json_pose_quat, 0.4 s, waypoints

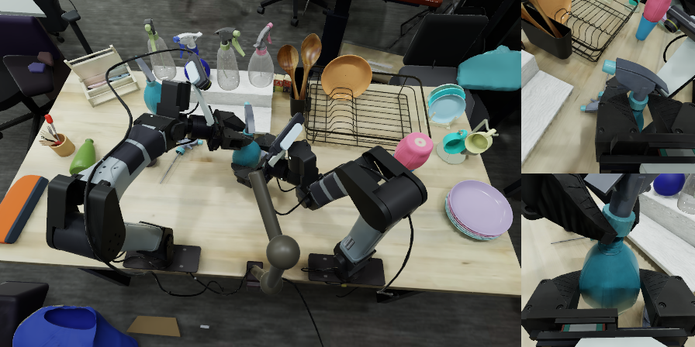R 289 52 117, 48 85 -24, 87 -49 0, 82. L 291 37 218, 27 -88 -40, -90 -37 21, 28. Camera -186 -20 849, 49 2 -87, 7 -100 1
{"right": {"position": [0.289, 0.052, 0.117], "rotation": [0.312, -0.680, -0.397, -0.531], "gripper": 0.082}, "left": {"position": [0.291, 0.037, 0.218], "rotation": [0.376, 0.725, -0.417, 0.399], "gripper": 0.028}}

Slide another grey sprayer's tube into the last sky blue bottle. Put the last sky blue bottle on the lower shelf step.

{"right": {"position": [0.290, 0.052, 0.117], "rotation": [0.309, -0.681, -0.396, -0.533], "gripper": 0.041}, "left": {"position": [0.293, 0.037, 0.202], "rotation": [0.376, 0.727, -0.414, 0.399], "gripper": 0.000}}
